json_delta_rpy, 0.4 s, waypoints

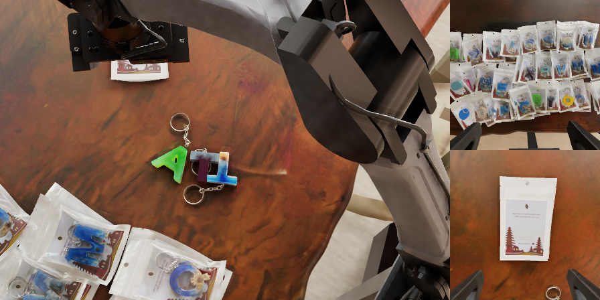R 458 -266 67, 17 -18 -97, -79 -62 -2, 92. L 279 273 305, 46 -2 -89, 0 -100 2, 92. Camera 155 -11 758, 18 -28 -94, -85 -53 0

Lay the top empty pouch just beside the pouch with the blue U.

{"right": {"position": {"x": 11.5, "y": -8.1, "z": -12.2}, "rotation": {"roll": -1.3, "pitch": -2.0, "yaw": -2.6}}}
